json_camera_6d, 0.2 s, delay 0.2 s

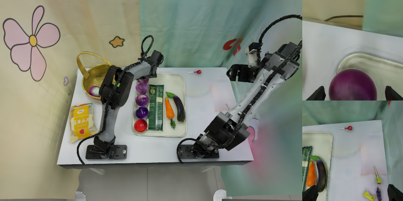R 371 -112 727, -10 -15 98, 99 5 11, 93. L -44 -159 1044, -23 -4 97, 96 -16 22, 79. Camera 902, 2 -49 -87
{"right": {"position": [0.371, -0.112, 0.727], "rotation": [0.065, -0.988, -0.140, 0.993, 0.050, 0.105], "gripper": 0.093}, "left": {"position": [-0.044, -0.159, 1.044], "rotation": [-0.147, -0.986, -0.076, 0.963, -0.160, 0.216], "gripper": 0.079}}

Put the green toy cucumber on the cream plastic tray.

{"right": {"position": [0.371, -0.111, 0.727], "rotation": [0.065, -0.988, -0.142, 0.993, 0.050, 0.105], "gripper": 0.093}, "left": {"position": [-0.105, -0.192, 0.973], "rotation": [-0.661, -0.750, -0.037, 0.701, -0.634, 0.326], "gripper": 0.066}}
